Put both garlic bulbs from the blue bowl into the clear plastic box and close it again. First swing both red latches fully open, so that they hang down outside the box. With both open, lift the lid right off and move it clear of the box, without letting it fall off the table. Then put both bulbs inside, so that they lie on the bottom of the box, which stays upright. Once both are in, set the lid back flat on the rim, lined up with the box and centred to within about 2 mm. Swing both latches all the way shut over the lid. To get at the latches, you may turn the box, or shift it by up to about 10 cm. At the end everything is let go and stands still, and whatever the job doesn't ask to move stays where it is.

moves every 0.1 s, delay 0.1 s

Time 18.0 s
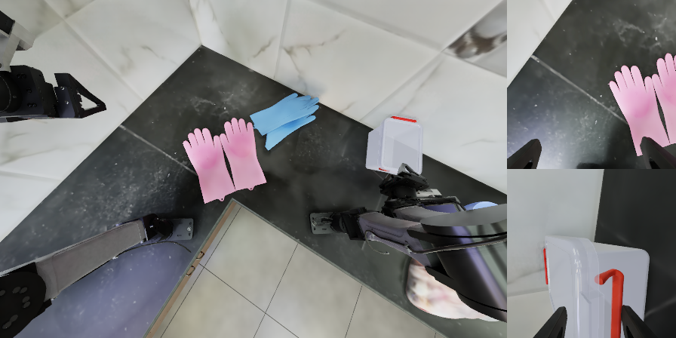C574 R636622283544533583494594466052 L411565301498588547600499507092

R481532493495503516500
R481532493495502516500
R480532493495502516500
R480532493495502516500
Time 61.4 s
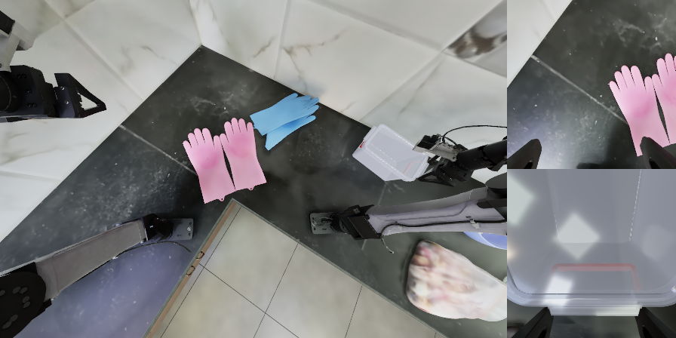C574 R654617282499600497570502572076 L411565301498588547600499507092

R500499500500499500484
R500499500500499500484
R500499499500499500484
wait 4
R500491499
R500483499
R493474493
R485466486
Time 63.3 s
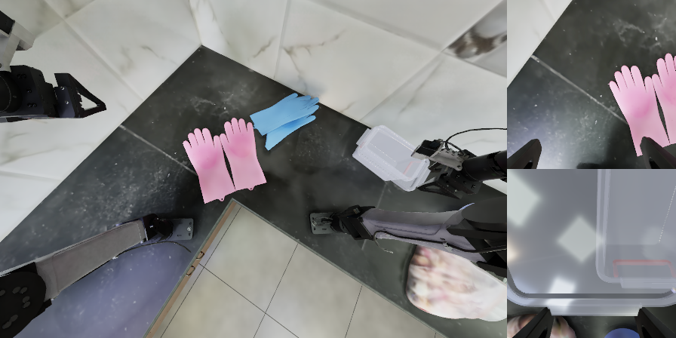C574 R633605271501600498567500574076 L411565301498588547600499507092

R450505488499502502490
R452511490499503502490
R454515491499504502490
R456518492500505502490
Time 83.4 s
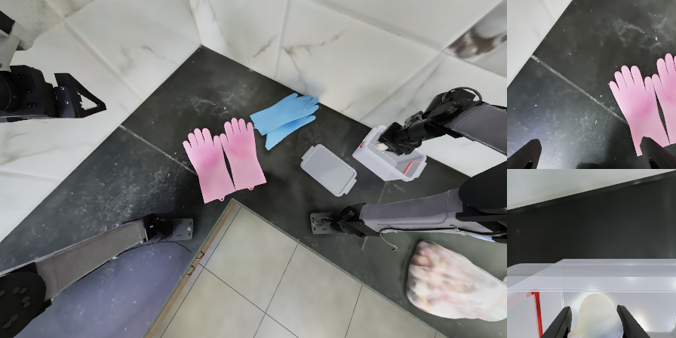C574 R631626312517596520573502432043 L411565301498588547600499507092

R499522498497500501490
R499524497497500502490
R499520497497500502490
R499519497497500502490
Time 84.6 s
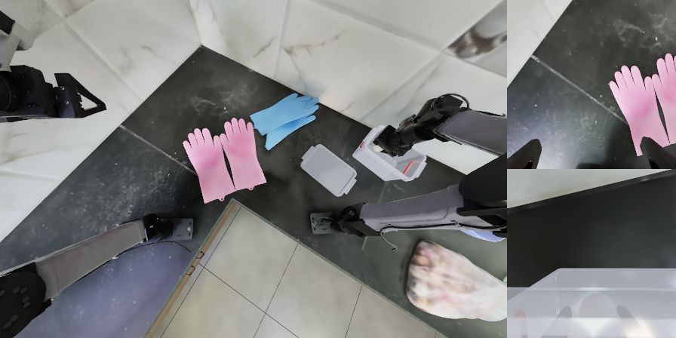C574 R632632312517596521573502431044 L411565301498588547600499507092

R498511496497500502507
R498507497
R499503498
R500501499
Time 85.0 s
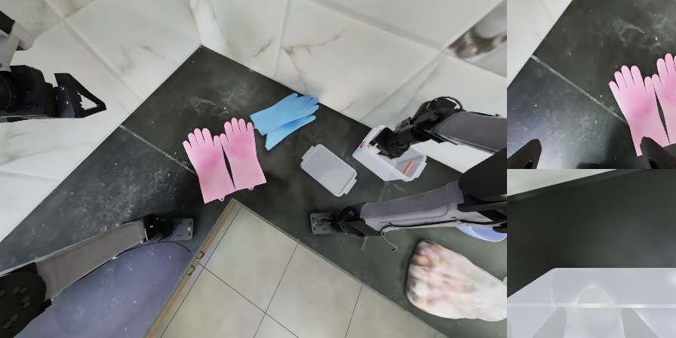C574 R631635311516597518573501431052 L411565301498588547600499507092

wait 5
R500493499
R500485499
R500470499
R501455500
R502437502
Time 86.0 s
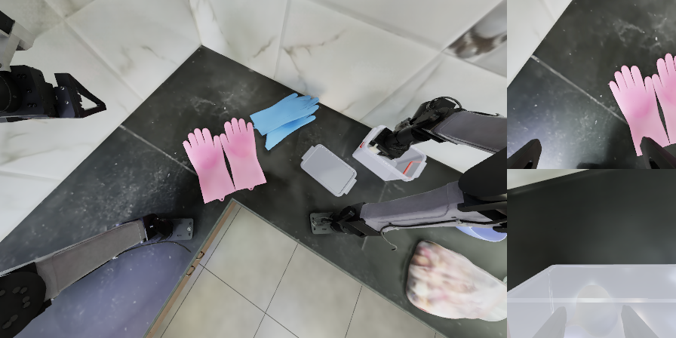C574 R631633311515598516573501431052 L411565301498588547600499507092

R501425500
R508435487
R515451473
R520466462
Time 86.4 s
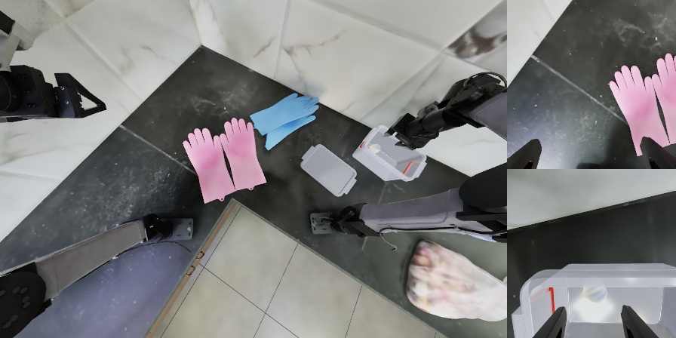C574 R636615311518596520571501429052 L411565301498588547600499507092

R512475471498498502500
R513475477501496500500
R516474478503495499500
R522473475504495499500
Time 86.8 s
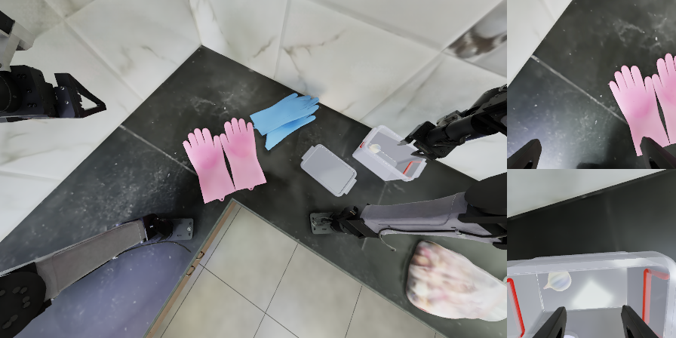C574 R643614301516598514569499427052 L411565301498588547600499507092

R520474479504495498500
R519475481504494498500
R519477481504493499500
R523477477504494499500
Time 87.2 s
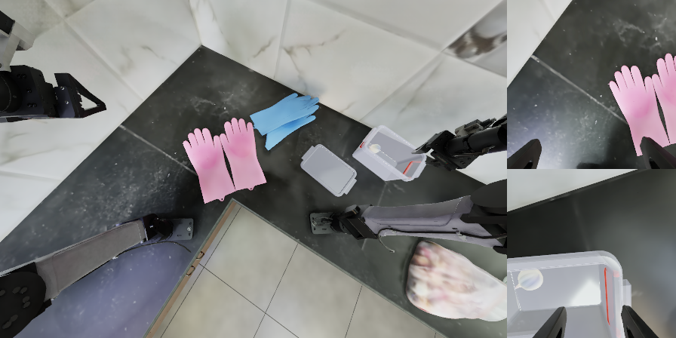C574 R652612292517597514568499426052 L411565301498588547600499507092

R520480481504495499500
R518484482503494500507
R519488482503493501507
R524490478503494501505
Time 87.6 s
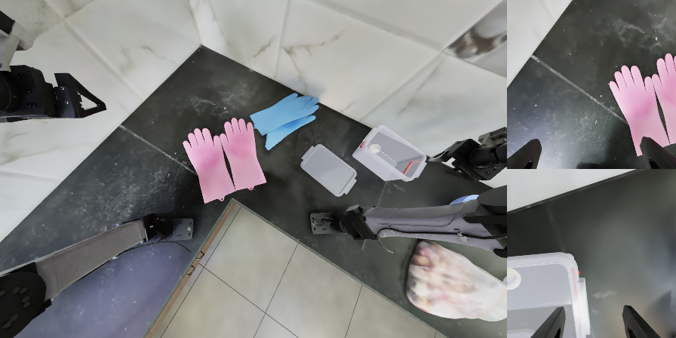C574 R661608284520597516567498426058 L411565301498588547600499507092

R520492481503494501500
R518492483503494501500
R520491483503493501500
R526490478503494501500
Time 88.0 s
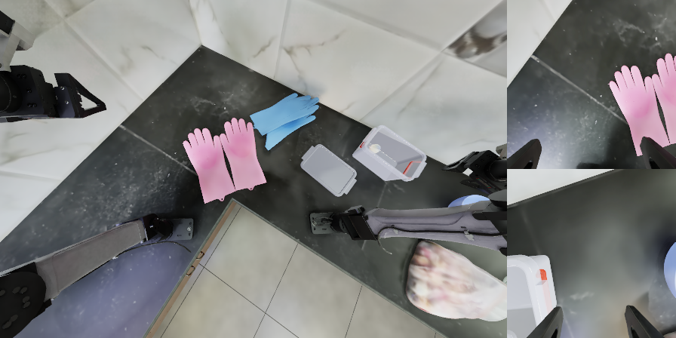C574 R669608275520597516566499425059 L411565301498588547600499507092

R520491483503495501500
R519493483503494501500
R519493483503494501500
R525493479504494501500
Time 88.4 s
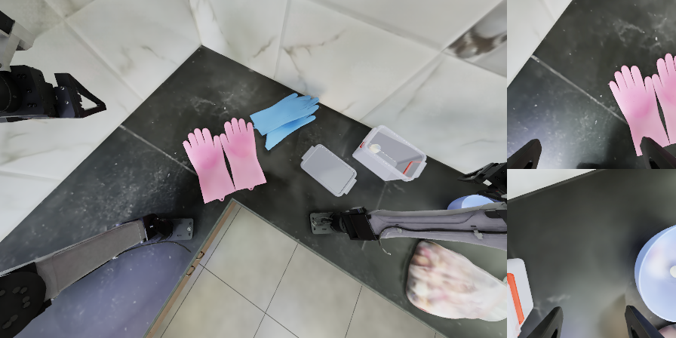C574 R678608267520597516566498425059 L411565301498588547600499507092

R519493483503495501500
R518494483504495501500
R519495484504494501500
R525495480504495501500
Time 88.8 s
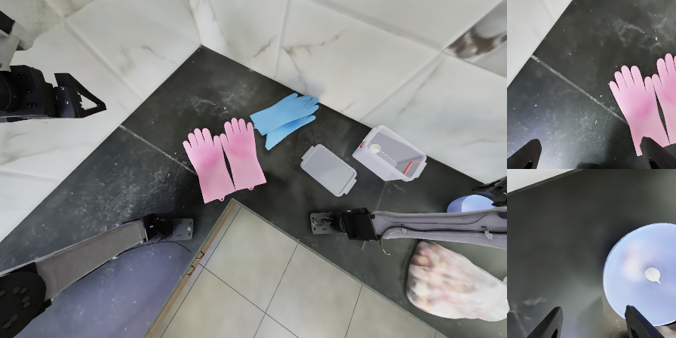C574 R687608258521596516566498425059 L411565301498588547600499507092

R519496483504495501500
R518497483504495501500
R518497484504495502500
R523497482504495501500
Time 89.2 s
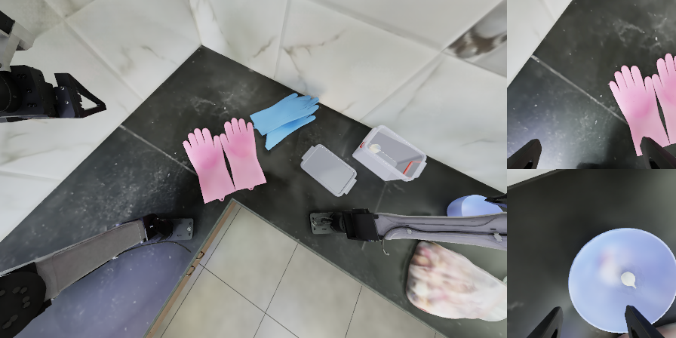C574 R697609250522596516565498424059 L411565301498588547600499507092

R518498484504496501500
R511501488504495502500
R507502493504495502500
R508502496504495502500
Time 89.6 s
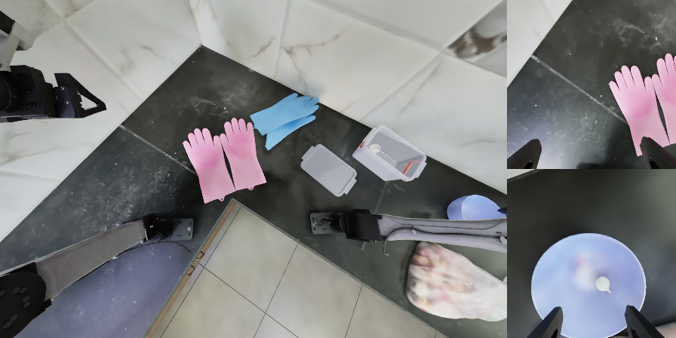C574 R704611242522596516565498424059 L411565301498588547600499507092

R506502497504496502500
R505501498504496502500
R502500499504496502500
R501499500504496501500
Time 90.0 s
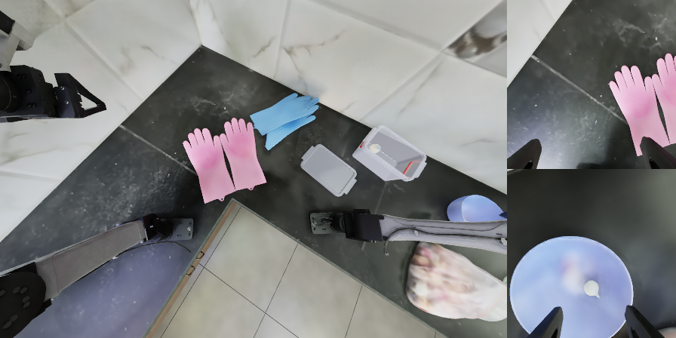C574 R708613239522596516565498424059 L411565301498588547600499507092

R501498501505496501500
R501498501505496501500
R503499501504496501500
R500498503504496501500
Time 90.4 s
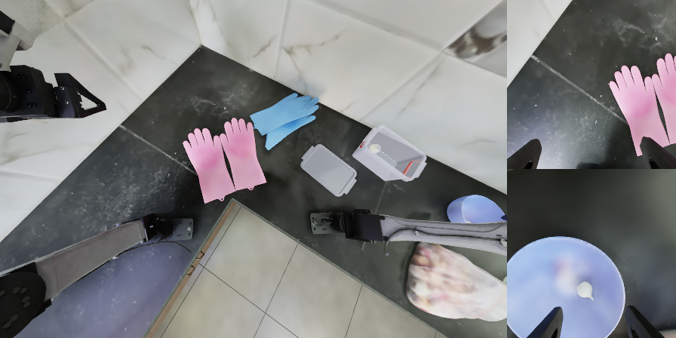C574 R709614237522596516565498424059 L411565301498588547600499507092

R498497505504496502500
R496496506504497502500
R496495506504497501500
R495496507504497501500
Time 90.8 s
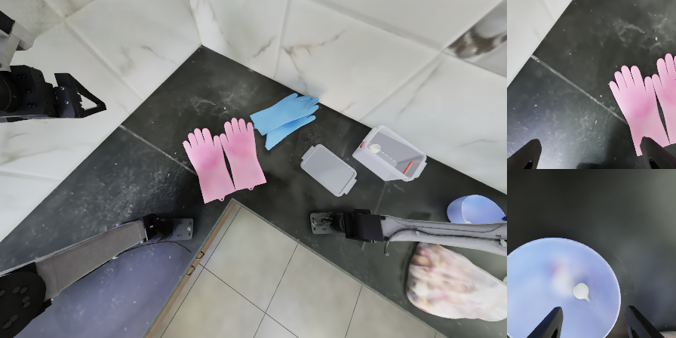C574 R710614237522596516565498424059 L411565301498588547600499507092

R495497506504497501500
R495497506504497501500
R496497504503498501500
R498497502
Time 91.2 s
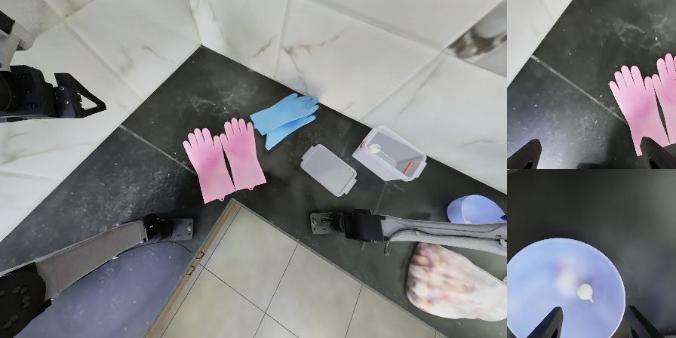C574 R709614238520596520567501426059 L411565301498588547600499507092

R500497501
R501497500
R502498500
hold
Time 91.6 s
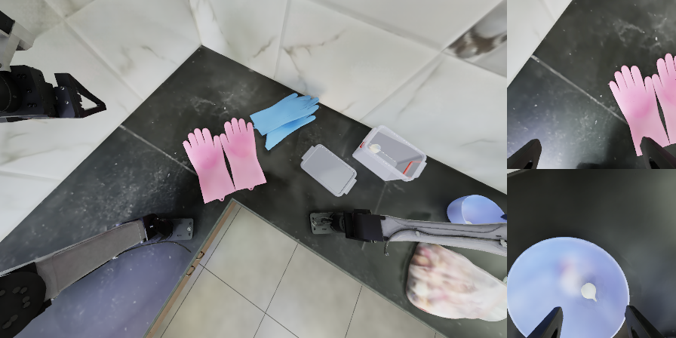C574 R708614238520596521568502426059 L411565301498588547600499507092

hold
hold
hold
hold
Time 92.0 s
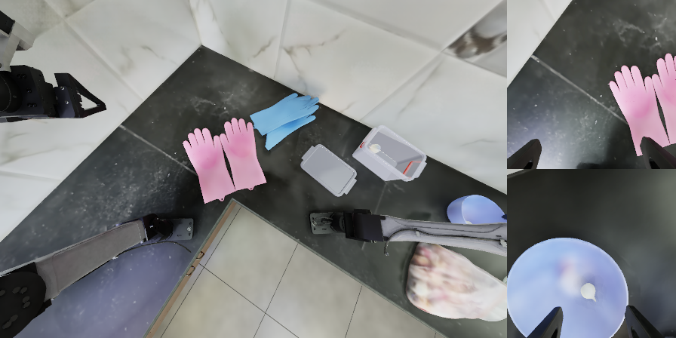C574 R709613238520596521568502426059 L411565301498588547600499507092

hold
R495509497496493502484
R490518494493485505484
R485526491491479507491
R481533489489476509500
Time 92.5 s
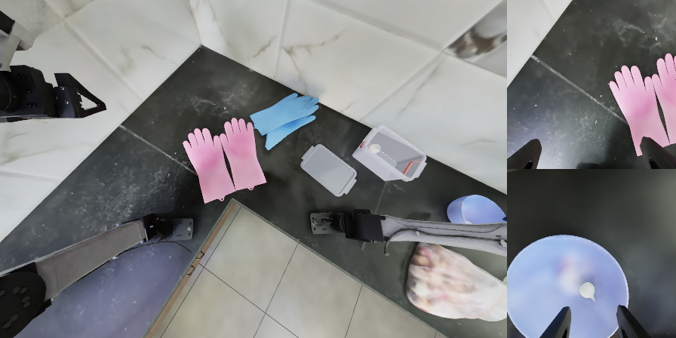C574 R708616238517596520575501433044 L411565301498588547600499507092

R481536489489477509500
R482537490489479509500
R484533492491485508500
R487533495494490507500
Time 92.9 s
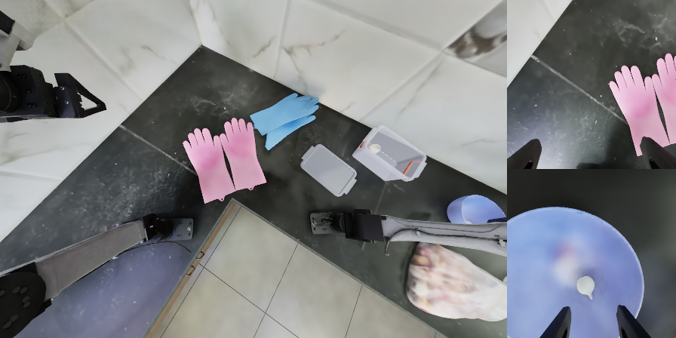C574 R705623236509598515586500449044 L411565301498588547600499507092

R491531498496494505500
R496529499497497503500
R498524499497498502500
R499522499497499501500
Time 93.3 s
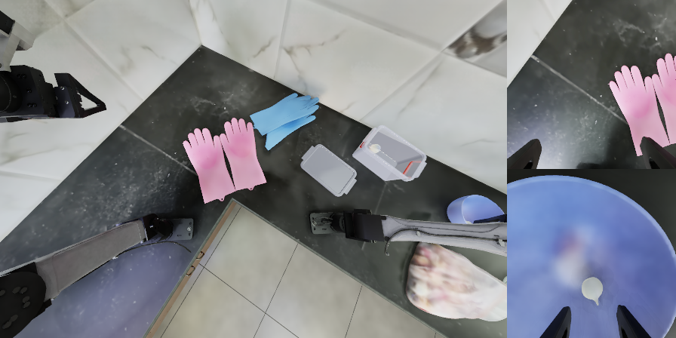C574 R703628236505599514588502453044 L411565301498588547600499507092

R499521500497499501500
R498522500497499502500
R499520500497499501500
R498521499497499502500
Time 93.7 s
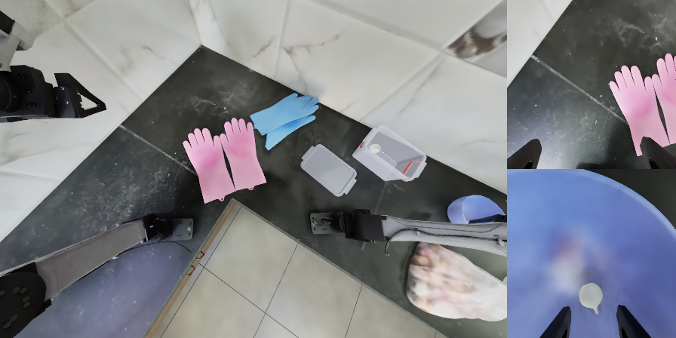C574 R703630236506599514588501453044 L411565301498588547600499507092

R497523499497499502500
R497521499497499502500
R496518499497499502500
R497515499497499502500
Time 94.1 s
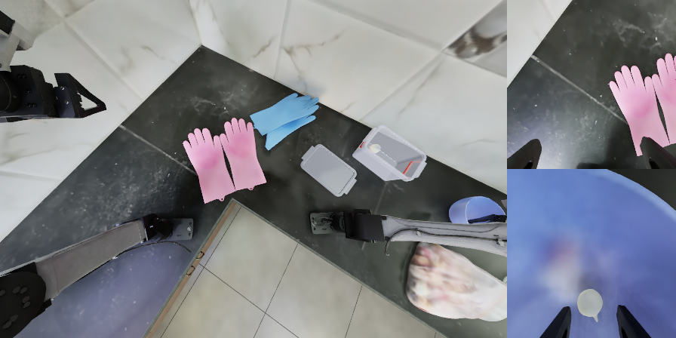C574 R704633236506599514588501453044 L411565301498588547600499507092

R496514499497499502500
R496514499497499502500
R496514499497499503500
R496511500498499502500
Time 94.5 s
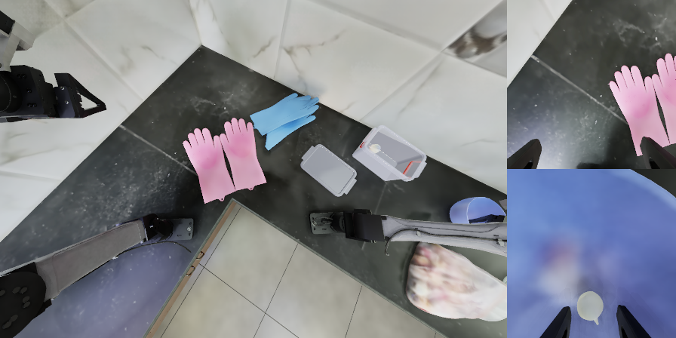C574 R703634235505599513588501453044 L411565301498588547600499507092

R498507501499499501470
R498503501499500501470
R500500501500500500484
R500499501500500500491
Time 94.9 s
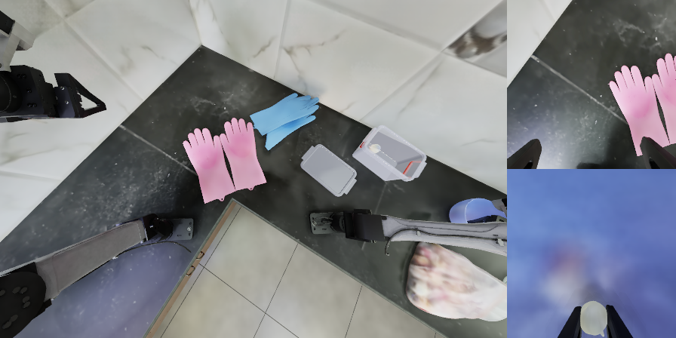C574 R703637235504599511588502453023 L411565301498588547600499507092

R500499501500500500491
R500499501500500500491
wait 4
R500488499
R500477500
R496463504501501500490
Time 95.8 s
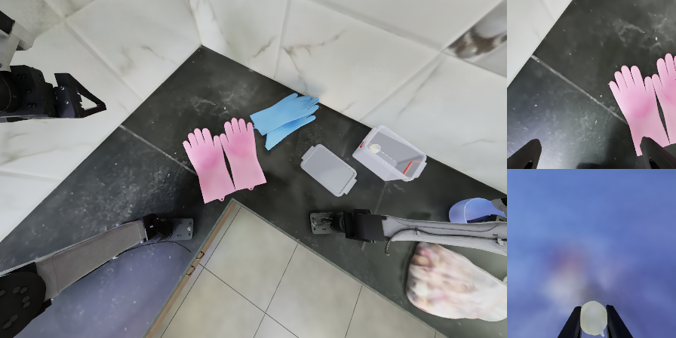C574 R703636235504599511588502453023 L411565301498588547600499507092

R492452508501502500490
R476449522502504500490
R465443534502506499490
R461442539503507497490
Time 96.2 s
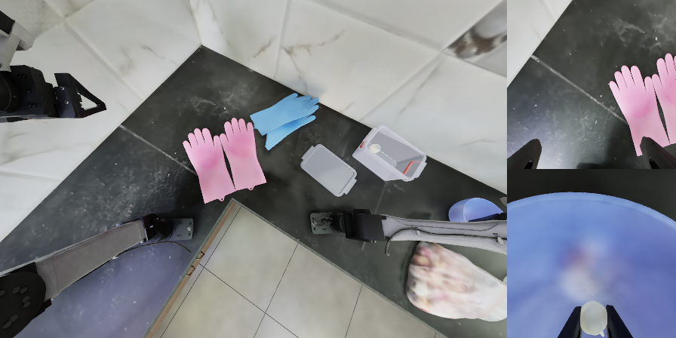C574 R698629240501599512588504453023 L411565301498588547600499507092

R466445537503508495490
R470457532503509495490
R480471520503509496490
R481474522503508496490
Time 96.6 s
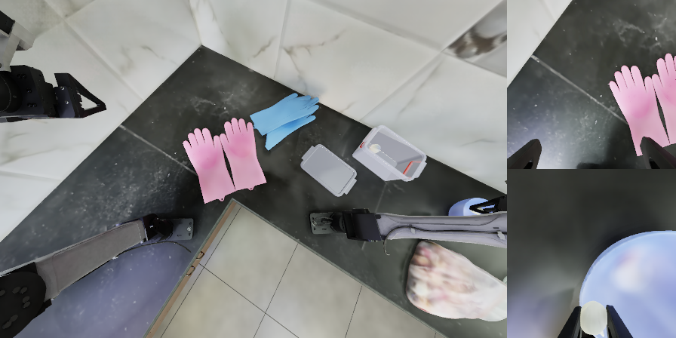C574 R687618251502599512587504451023 L411565301498588547600499507092

R481473525503508494490
R475470531503508494490
R482469525503507493490
R484470524503508492490
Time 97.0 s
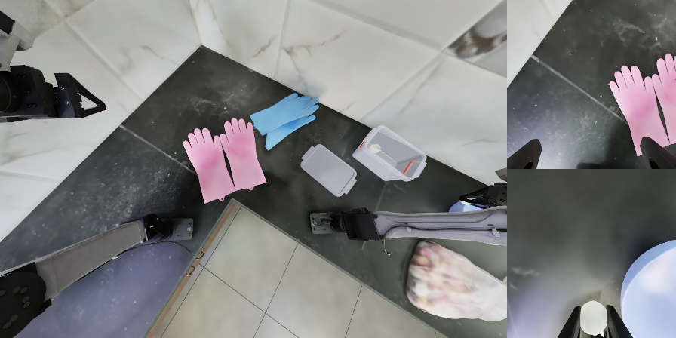C574 R679615260502599513586505448023 L411565301498588547600499507092

R482473524503509493490
R475475528503509494490
R482475524503507494490
R482475524503508493490
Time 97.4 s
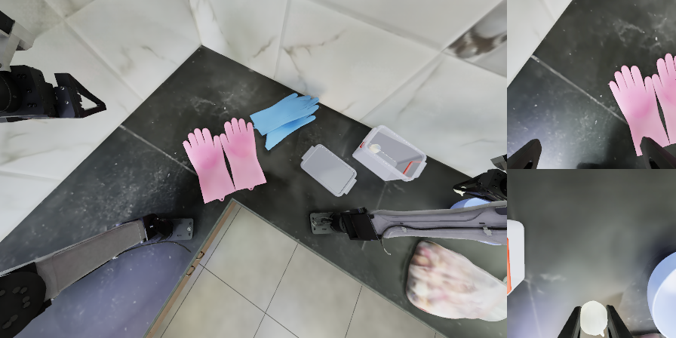C574 R671611269504599513584504446024 L411565301498588547600499507092

R480477523503509494490
R474478527503509494490
R481478523503508494490
R481479522504509493490
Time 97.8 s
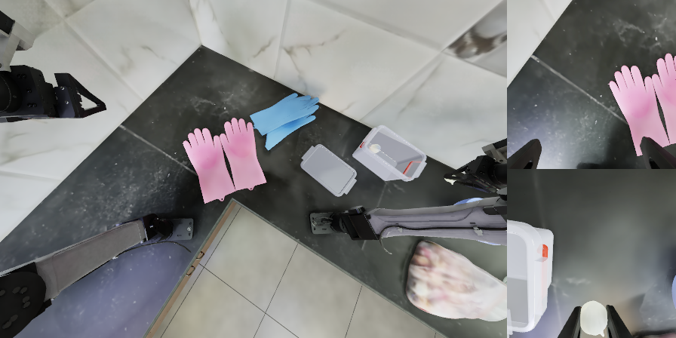C574 R663609277505599514582504444024 L411565301498588547600499507092

R481481523504510494490
R475482527504510494490
R482481524504508494490
R482482523504509493490
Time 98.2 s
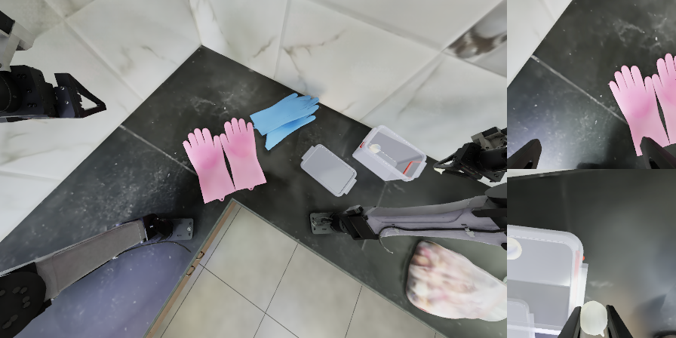C574 R655608286506599515581504441024 L411565301498588547600499507092

R481484524504510493490
R478485525504510494490
R483484523505509494490
R489487518505509494490
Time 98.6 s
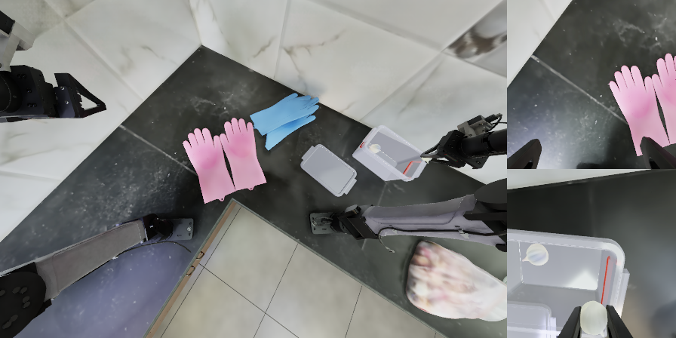C574 R647607294507599514579503439024 L411565301498588547600499507092

R492491513505509494490
R493493511504508494490
R494492512505507493490
R497490510505507493490
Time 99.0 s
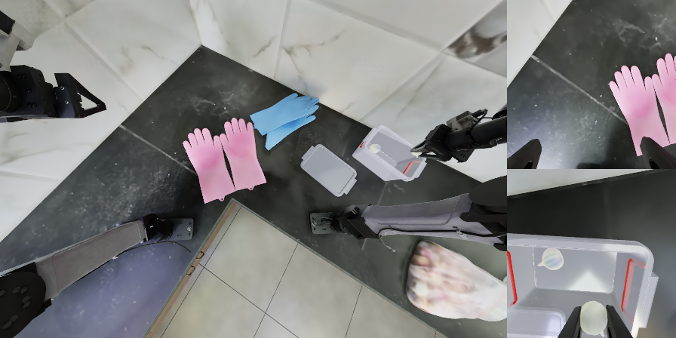C574 R642610298508599514576503436024 L411565301498588547600499507092

R499488508505506493490
R501487508505506493490
R500488507505505494490
R500488507505505494490
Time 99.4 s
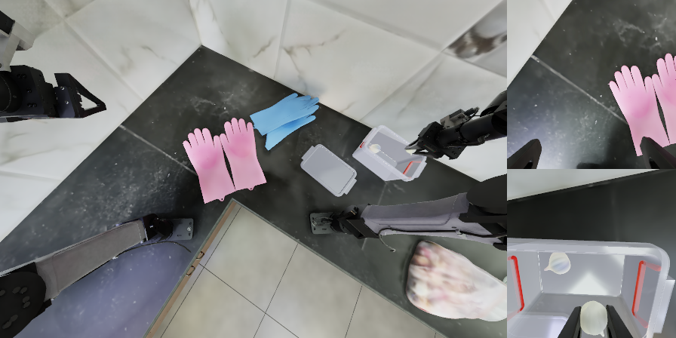C574 R641611300510599514575502434024 L411565301498588547600499507092

R499489506505505494490
R501487505505505494490
R503486503505504494490
R505484502505504494490
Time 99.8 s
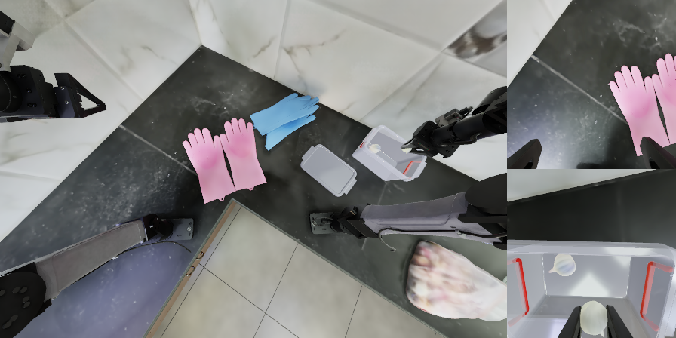C574 R639612302510599514574502433024 L411565301498588547600499507092

R505485501505503494490
R505485501505503494490
R505485501505503495490
R504486501504503495490
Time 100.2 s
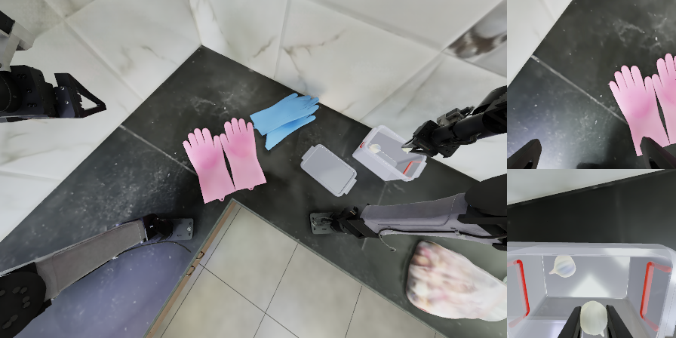C574 R640610302513598516573501432024 L411565301498588547600499507092

R504491501503502497490
R503497500
hold
hold
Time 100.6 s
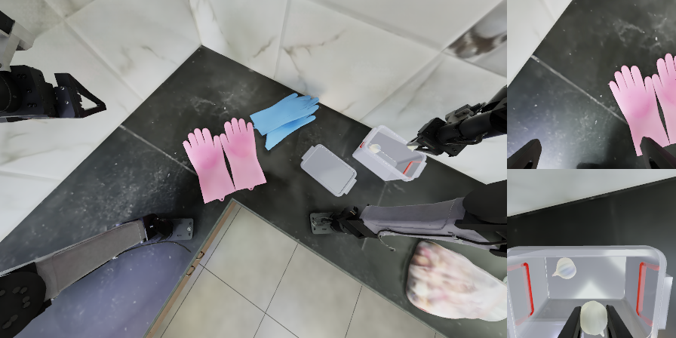C574 R640608302516597518572501431024 L411565301498588547600499507092

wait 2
R500516500
R500531500
R499532500
R502534502
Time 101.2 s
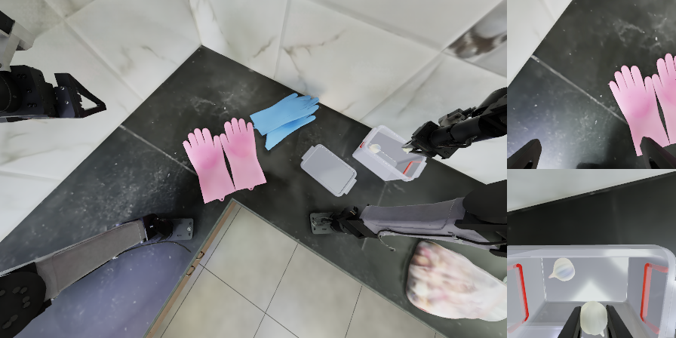C574 R639615301514598517572501431024 L411565301498588547600499507092

R506534505
R505530505
R504530505
R505528505
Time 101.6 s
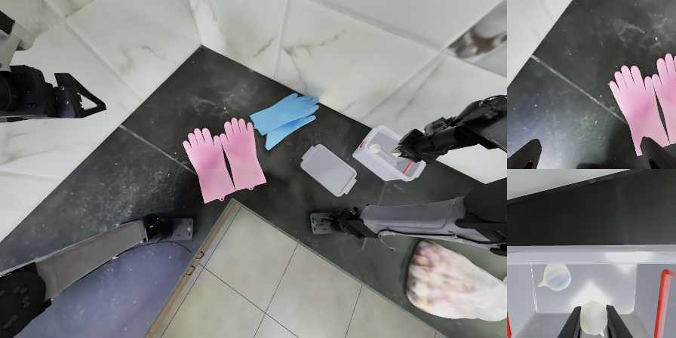C574 R639622301516597518572501431024 L411565301498588547600499507092

R503530503
R502523502
R502520502
R502518502
